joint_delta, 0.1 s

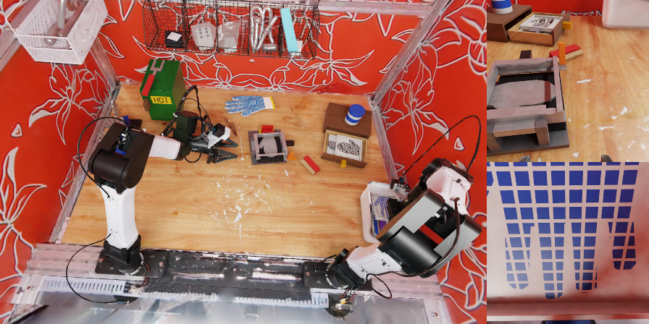R joints -44 88 60 -72 8 -38, 140 -470 93, -22 1 -98, -7 -100 1, 22. L joints -18 118 60 21 66 35, 372 28 91, 4 -97 -26, -100 -4 -1, 43. Camera -118 -13 857, 50 1 -86, 6 -100 2

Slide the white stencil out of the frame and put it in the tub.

R500508453560500501489 L500500500500500500501
